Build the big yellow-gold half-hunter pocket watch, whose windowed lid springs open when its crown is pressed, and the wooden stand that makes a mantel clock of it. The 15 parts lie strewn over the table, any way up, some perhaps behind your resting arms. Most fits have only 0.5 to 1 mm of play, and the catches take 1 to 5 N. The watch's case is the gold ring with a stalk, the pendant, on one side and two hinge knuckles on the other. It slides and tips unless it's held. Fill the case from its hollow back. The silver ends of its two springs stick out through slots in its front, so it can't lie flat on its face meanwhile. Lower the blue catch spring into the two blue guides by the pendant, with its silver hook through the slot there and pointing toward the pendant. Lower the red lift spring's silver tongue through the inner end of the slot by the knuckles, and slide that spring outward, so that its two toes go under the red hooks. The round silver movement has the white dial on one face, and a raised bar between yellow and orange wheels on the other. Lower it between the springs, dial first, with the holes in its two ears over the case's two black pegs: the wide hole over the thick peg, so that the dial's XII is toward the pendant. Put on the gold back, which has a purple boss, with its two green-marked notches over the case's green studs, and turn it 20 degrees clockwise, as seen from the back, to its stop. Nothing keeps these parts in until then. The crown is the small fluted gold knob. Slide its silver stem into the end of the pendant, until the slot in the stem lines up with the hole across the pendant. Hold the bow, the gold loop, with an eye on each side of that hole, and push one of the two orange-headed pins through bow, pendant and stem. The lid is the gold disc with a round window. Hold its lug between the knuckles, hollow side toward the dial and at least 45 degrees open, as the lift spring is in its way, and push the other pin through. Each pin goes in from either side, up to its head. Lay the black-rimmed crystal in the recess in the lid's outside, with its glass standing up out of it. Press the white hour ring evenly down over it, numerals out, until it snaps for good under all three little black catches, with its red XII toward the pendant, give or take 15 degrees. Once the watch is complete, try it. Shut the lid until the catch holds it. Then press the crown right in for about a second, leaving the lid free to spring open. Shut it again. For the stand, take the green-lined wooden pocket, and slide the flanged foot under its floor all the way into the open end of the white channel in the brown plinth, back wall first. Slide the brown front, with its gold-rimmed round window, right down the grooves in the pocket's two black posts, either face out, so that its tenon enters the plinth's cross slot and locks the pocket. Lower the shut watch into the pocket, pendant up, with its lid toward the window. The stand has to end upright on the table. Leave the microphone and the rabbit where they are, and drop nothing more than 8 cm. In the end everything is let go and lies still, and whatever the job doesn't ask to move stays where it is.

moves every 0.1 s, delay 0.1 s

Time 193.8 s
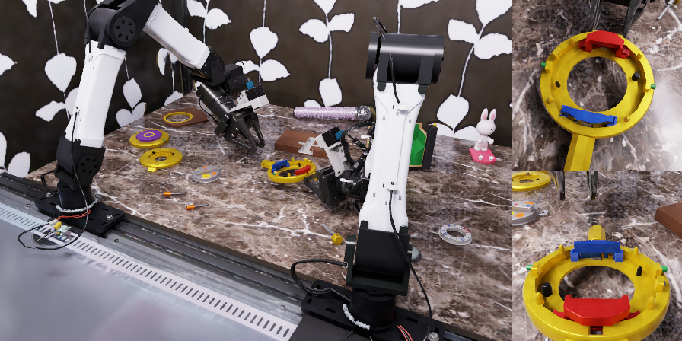C528 R529623465438529573576498565035 L501616489564557448441492419028

R500506501 L484512508503478521500
R500506501 L483512506503478521500
R500506501 L482512505503478521500
R500506501 L481511505503477521500
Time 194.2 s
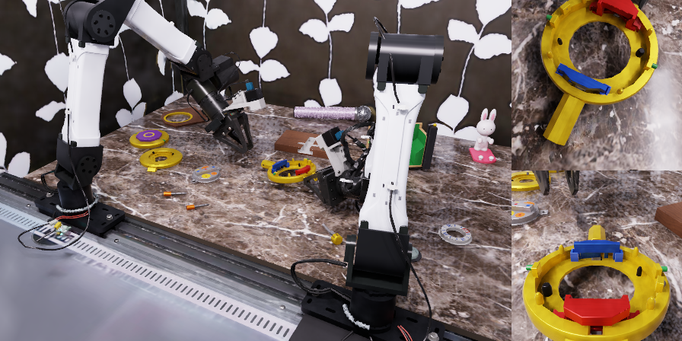C528 R529623465438529573576499565035 L494617489559570461460483410028

R500504501 L481510506503477520500
R500502502 L480511505503477521500
L478511505503477521500
L477511504503477522500
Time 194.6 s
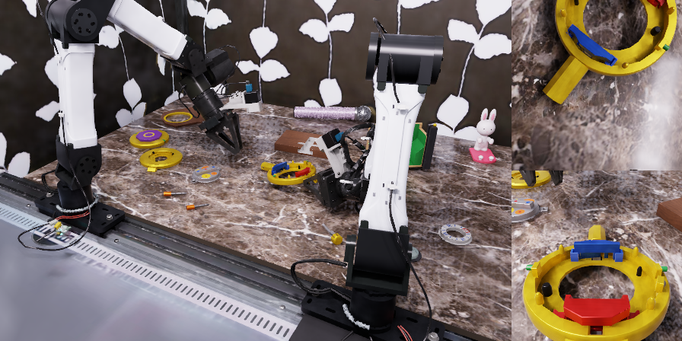C528 R529624465438530573576500565035 L489617488552581474482480404028

L476511504503477522500
L476510504503477522500
L475510503503477522500
L474509503504477522500
